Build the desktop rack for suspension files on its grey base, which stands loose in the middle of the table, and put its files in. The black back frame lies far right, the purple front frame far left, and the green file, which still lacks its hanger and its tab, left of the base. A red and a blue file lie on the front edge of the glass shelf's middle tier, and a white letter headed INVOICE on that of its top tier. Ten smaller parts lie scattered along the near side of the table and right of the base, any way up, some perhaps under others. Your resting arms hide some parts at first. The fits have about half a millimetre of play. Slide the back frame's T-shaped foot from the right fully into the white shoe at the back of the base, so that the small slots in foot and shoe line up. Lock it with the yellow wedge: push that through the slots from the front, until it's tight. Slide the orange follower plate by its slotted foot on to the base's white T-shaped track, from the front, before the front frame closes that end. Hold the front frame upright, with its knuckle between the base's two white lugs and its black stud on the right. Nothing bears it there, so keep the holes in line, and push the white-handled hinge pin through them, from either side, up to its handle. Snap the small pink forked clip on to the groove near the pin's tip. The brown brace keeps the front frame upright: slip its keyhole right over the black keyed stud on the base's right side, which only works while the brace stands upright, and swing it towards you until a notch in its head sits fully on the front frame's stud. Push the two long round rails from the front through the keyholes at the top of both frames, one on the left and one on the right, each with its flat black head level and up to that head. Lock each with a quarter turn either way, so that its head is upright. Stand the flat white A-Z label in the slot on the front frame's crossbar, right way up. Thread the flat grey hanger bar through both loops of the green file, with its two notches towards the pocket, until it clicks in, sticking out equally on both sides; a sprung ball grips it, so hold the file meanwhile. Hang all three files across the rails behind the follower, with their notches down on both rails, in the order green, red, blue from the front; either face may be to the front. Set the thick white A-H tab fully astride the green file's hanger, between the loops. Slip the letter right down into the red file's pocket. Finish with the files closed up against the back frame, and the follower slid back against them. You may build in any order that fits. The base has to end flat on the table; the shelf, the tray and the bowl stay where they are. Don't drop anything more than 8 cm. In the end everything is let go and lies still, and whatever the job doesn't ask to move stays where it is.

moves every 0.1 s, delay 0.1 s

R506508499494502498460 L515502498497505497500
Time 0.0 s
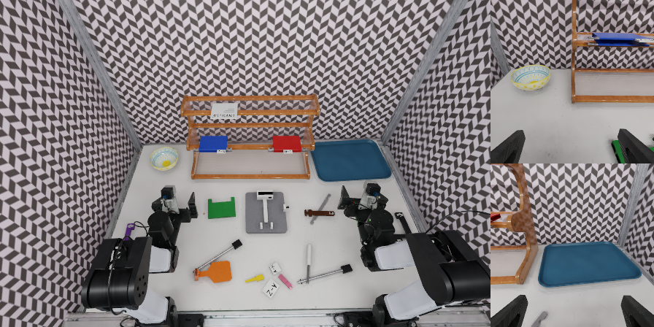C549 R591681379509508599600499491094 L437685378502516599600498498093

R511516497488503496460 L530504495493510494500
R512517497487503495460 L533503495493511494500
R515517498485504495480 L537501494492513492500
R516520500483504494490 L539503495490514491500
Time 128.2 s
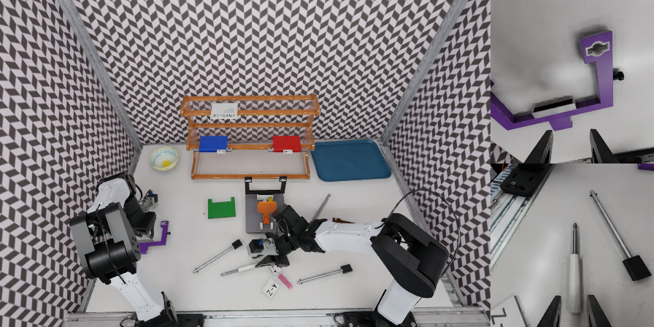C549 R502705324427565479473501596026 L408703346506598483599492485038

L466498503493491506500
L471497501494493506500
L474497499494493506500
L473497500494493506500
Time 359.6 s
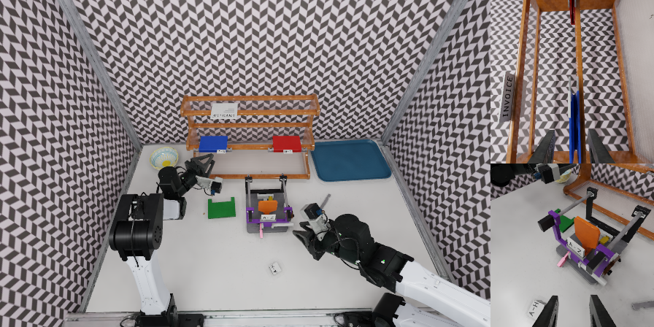C549 R533675339437551558570506571032 L466672407563499578499600502034

hold
hold
L501499499
hold
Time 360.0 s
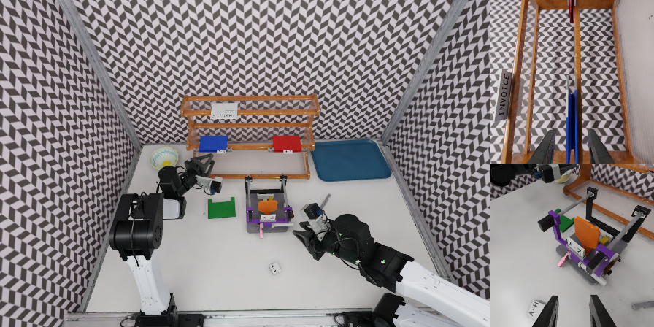C549 R533675339437551558570506571032 L465673408563499578500600501034

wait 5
L502499506
L504499513
L503499513
L504499512
L504501511
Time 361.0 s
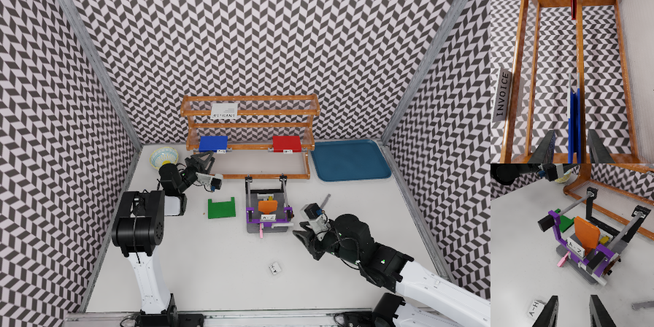C549 R533675339437551558570506571032 L465672411563498578500600503034

L505502512
L504504509
L503505508497499501500
L503504508497499501500
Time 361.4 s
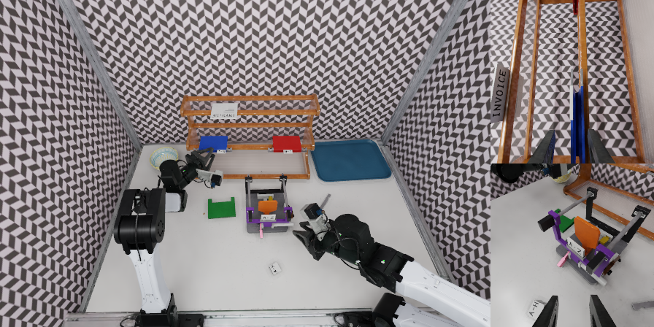C549 R533675339437551558570506571032 L465671414563497578500600504034

L503503507
L503504506
L503505506
L503505506
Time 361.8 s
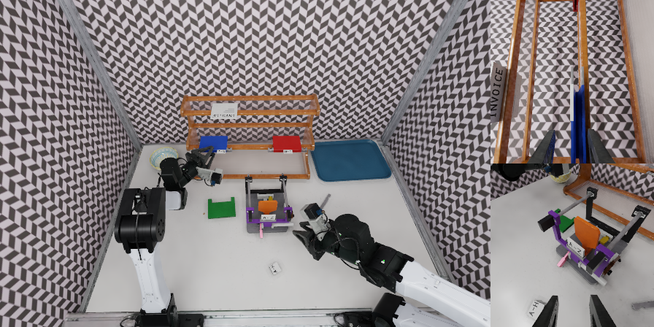C549 R533675339437551558570506571032 L465671416563498578500600503034

L503504505
L503503503
L503503502
L503503502
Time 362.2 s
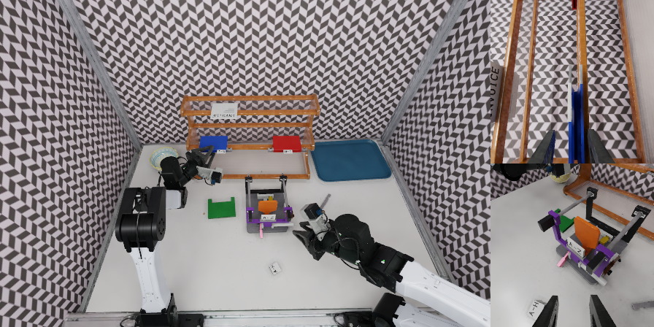C549 R533675339437551558570506571032 L465671417563498578500600502034

L503503502
L503503502
L502502501
L500502501
